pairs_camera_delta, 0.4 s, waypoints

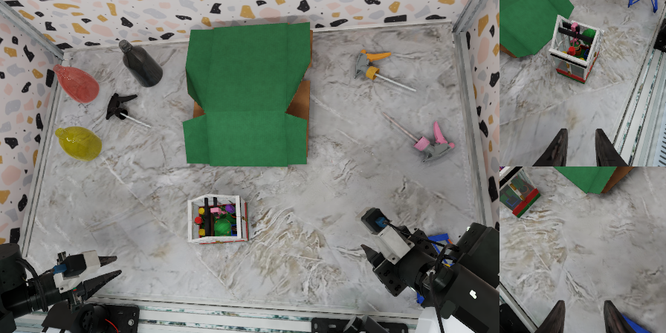R 230 139 641, -28 -20 94, 75 -66 8, 39. L -272 200 694, 80 -20 56, 44 83 -34, 26. Camera 844, -17 -27 -95

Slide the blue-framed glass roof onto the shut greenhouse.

R: position x=+65 y=+33 z=-10 rotation rx=-1.9 ry=+7.4 rz=+14.1 grip=+1 | L: position x=-5 y=-5 z=-5 rotation rx=+1.7 ry=-0.9 rz=-1.8 grip=+1
